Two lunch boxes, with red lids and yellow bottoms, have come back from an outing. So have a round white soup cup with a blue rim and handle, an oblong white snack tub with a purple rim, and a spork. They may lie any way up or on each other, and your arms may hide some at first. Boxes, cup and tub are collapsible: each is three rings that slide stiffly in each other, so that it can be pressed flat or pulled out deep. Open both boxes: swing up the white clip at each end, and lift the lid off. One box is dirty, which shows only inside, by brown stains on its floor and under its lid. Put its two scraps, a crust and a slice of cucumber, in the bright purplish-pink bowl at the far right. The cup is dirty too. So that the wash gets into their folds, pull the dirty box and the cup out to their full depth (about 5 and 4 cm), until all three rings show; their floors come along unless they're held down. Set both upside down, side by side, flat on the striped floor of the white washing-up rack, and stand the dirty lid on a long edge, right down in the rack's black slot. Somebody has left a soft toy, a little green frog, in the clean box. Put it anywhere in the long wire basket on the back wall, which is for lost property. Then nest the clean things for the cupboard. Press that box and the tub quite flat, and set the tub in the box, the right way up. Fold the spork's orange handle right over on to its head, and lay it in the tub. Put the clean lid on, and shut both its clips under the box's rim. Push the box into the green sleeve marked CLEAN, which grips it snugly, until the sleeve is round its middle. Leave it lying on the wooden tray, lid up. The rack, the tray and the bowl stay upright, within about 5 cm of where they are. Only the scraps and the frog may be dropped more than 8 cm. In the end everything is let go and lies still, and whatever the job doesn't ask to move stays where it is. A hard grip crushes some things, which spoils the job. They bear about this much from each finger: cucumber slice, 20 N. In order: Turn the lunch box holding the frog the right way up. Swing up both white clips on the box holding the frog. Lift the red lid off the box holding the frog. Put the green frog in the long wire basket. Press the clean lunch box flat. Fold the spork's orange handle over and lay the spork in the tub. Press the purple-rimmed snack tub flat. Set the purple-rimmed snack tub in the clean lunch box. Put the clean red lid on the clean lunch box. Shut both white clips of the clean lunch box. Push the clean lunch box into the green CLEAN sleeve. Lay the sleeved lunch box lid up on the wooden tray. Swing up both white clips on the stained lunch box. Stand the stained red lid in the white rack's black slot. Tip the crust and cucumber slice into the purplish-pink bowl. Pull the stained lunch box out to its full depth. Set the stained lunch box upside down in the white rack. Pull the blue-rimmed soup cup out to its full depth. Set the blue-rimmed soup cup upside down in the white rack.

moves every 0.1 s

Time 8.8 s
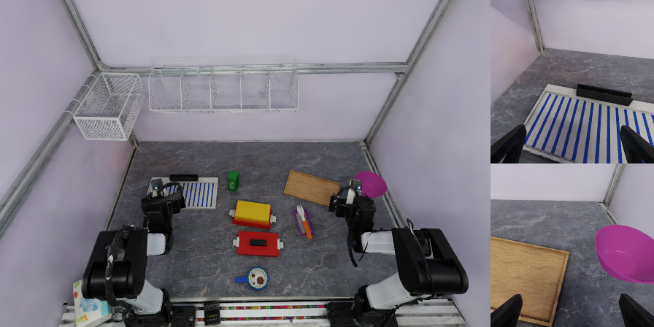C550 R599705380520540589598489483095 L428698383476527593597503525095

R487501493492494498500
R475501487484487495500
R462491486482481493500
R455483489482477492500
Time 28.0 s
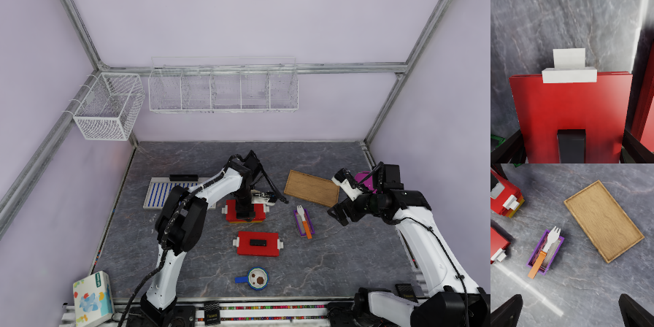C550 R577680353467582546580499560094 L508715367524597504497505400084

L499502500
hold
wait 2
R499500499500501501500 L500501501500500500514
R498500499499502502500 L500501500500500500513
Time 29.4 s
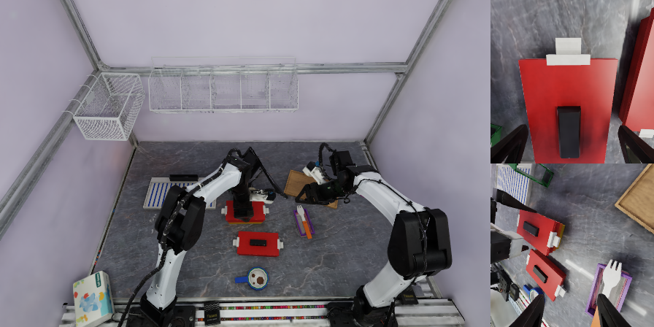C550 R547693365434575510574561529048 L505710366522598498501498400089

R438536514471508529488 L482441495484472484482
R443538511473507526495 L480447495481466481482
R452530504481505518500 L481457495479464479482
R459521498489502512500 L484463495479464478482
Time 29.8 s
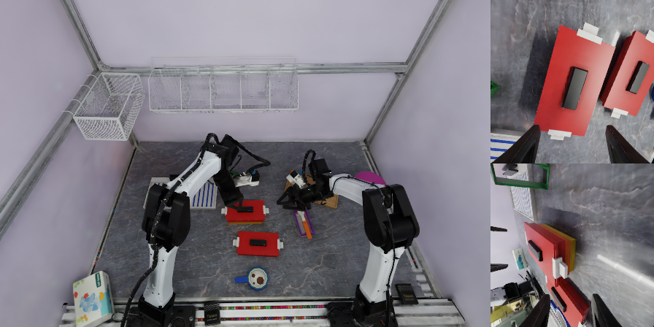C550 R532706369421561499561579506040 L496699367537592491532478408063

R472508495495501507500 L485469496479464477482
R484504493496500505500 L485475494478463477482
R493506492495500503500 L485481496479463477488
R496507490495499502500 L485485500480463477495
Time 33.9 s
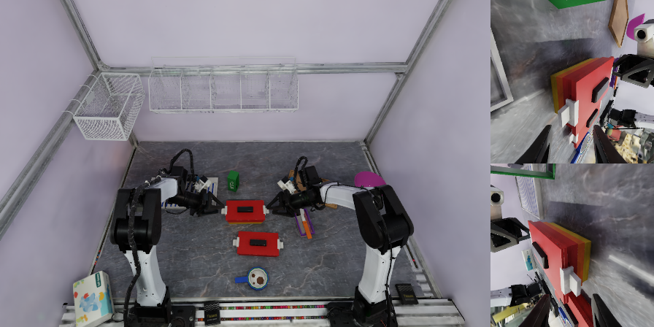C550 R524709366417556498556583502040 L482709368582557506557418498041

R493504503 L506511501
R493505504 L506511501
R493507504 L506511502
R492508503 L508513500498501501500
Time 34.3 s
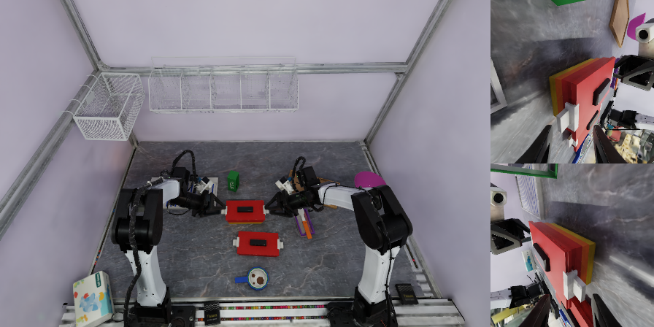C550 R522708365417556498556583503040 L484710367582557506557418498041

R493509502 L507512501
R495509503 L504511501
R498509503 L502508503
R499509503 L501506503
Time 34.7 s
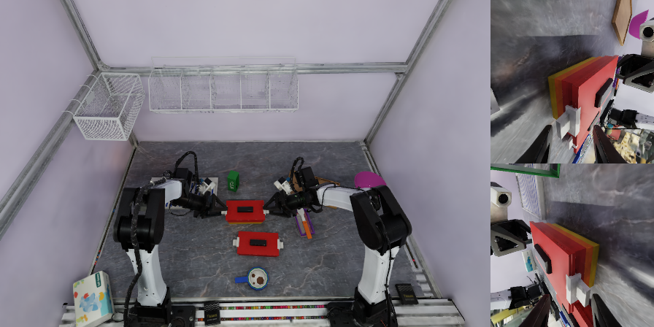C550 R520709365417555499555583503040 L485711367582557504557418499041

R499509503 L501506503
R499509503 L501506503
R499508502 L500506503
R499508501 L500504502
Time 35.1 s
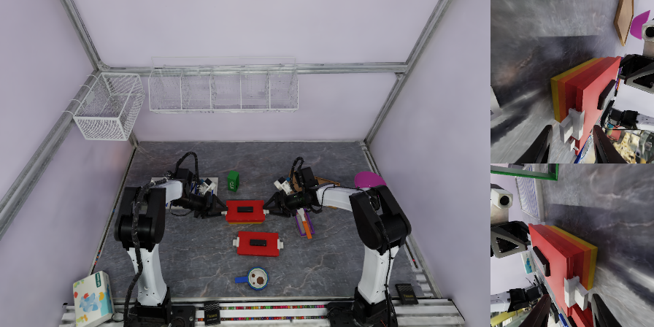C550 R520710366417556500556583503040 L485713367582557504557418500041

R500506500 L500502502
R500504500 L500499502
L500499502
hold
hold
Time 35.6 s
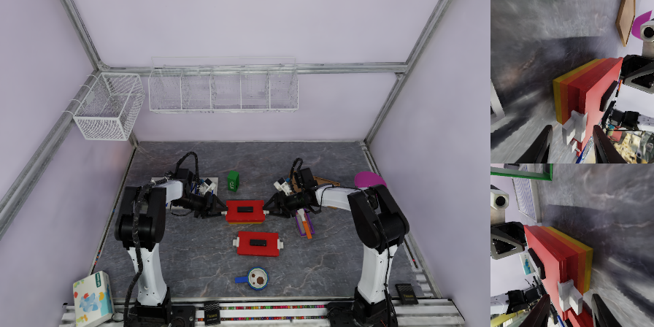C550 R520711366418557500557582502040 L485713367582558504558418499041

hold
hold
hold
hold
R499499500499500500460 L500499500500500500460
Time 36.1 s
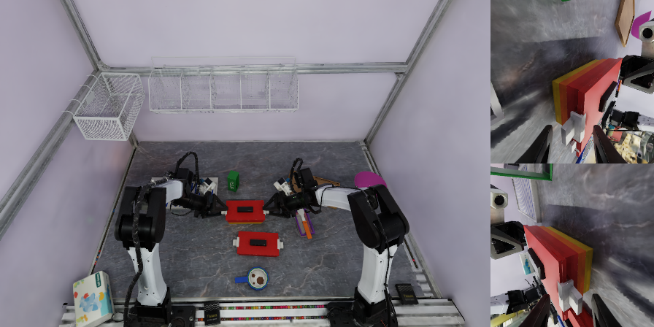C550 R520711366418557500557582502030 L485713368581558504558418499030

R499498500499500500460 L501498500500500500460
R499498500499500500481 L501499500500500500481
R499498500499499500482 L502498499500500499482
R500500498498500499482 L501499499500500500482
R501502497497500498482 L500500498499499501490
R504503495496500489490 L499501498498499509490
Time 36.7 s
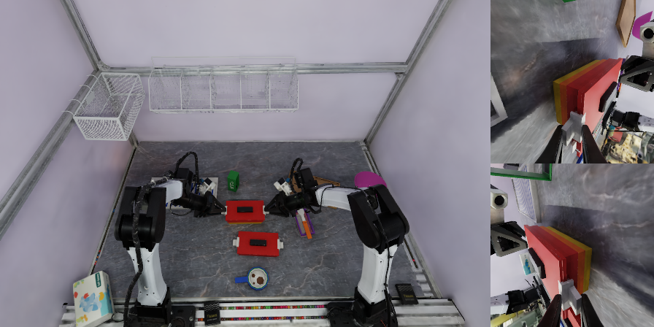C550 R520711366418557500557582502018 L485713368581559504559419499019

R506504494496500480490 L497502497498499518490
R506503494496501474490 L496500497498499525490
R506501494497501472483 L496497496499499527490
R507499494498501472484 L495496496499499528490
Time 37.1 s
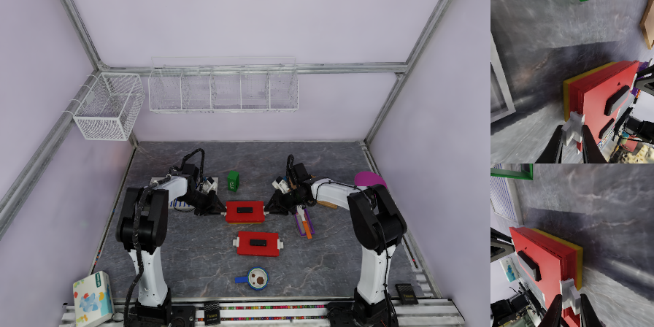C550 R520712366432573499573568501016 L485715368567574503574433500019

R508498493498501471484 L495495495500499528490
R508497493498501471490 L495494495500499528490
R507497494498501471494 L496493495500498527490
R508499494498501471495 L495492495499498527490
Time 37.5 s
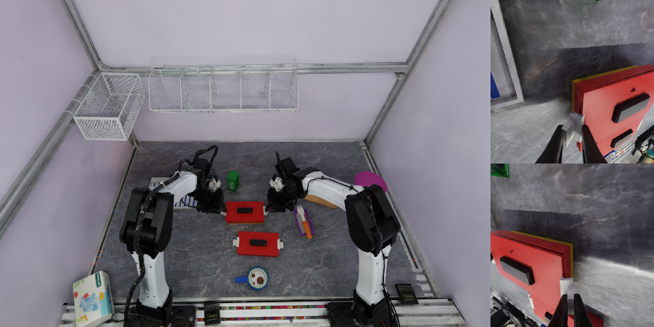C550 R521711366455589499589545501005 L484715368544590503590456499019

R508498494498501472495 L494492494499498527490
R506497495499501473495 L496492495500498526490
R504496497499501474495 L497494497500499524490
R503497499500501483495 L499497499500499516490
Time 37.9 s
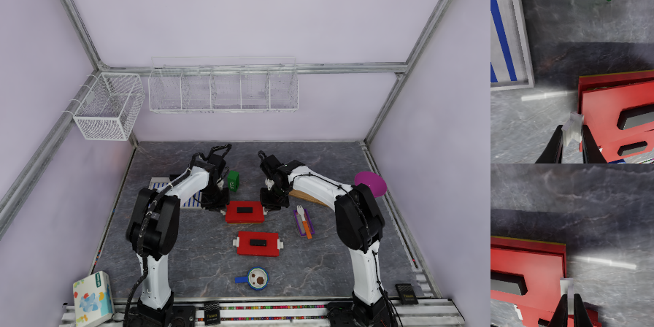C550 R520711366478598500598522503005 L483713368520598504598480500019

R501497500500501492495 L501499500501500508490
R501497499500501497495 L502499499
R501497499 L502498499
R501497499 L502499499
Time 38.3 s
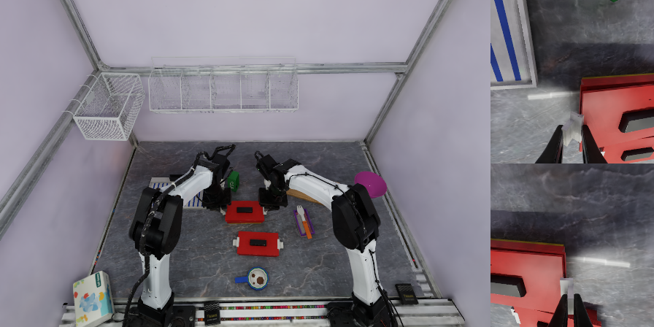C550 R520711366482598500598518503005 L483713368516599504599484500019

R501497499 L502499499
R501497499 L502498499
R501497499 L502498499
R501497500 L501498499
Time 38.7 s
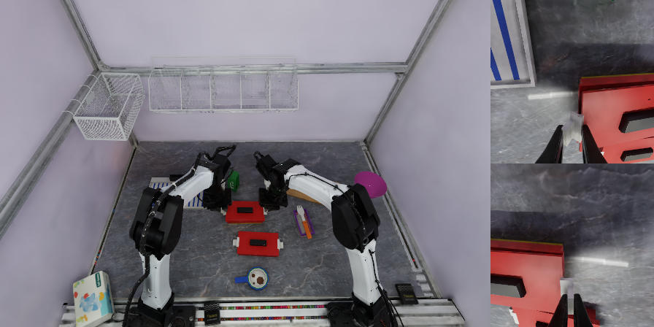C550 R520711366483599500599517503005 L484713368515599504599485500019

R500497500
R499498500
R499498500
hold
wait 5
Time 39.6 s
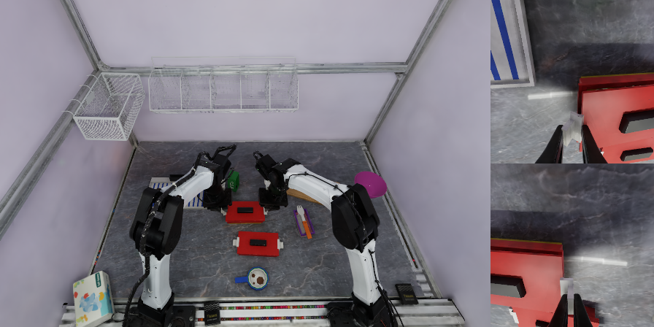C550 R520711366484599500599516503005 L484713367515599504599485500019

hold
R499499501500501501526 L500499501500500500514
R499499501500501501526 L500499501500500500513
R500499501500500501519 L500499501500500500511
R502501501
